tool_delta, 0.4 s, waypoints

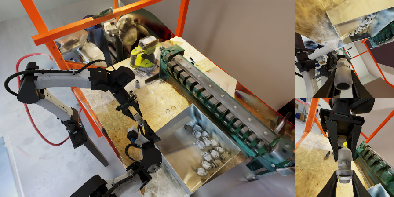R -17 673 314, -23 2 97, 81 -55 20, 30. L -39 652 342, 59 54 -60, 80 -42 42, 32. Camera 875, 1 83 56, 100 -1 0

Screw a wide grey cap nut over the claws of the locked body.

R504498502502502498470 L502497508501499604468
